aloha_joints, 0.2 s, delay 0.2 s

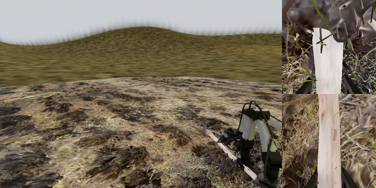R joints 15 151 66 42 14 59, 508 -191 44, 76 -6 -64, -51 -66 -55, 34. L joints -38 122 35 3 16 -3, 178 83 57, -8 -28 -96, -58 -77 27, 50. Camera -155 1408 876, 75 -62 -20, -64 -77 0
[-0.671, 2.134, 0.617, 0.055, 0.281, -0.050, 0.55, 0.255, 2.634, 1.161, 0.741, 0.251, 1.021, 0.37]

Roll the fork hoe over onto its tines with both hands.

[-0.671, 2.134, 0.617, 0.055, 0.276, -0.050, 0.43, 0.253, 2.636, 1.155, 0.741, 0.231, 1.015, 0.00]
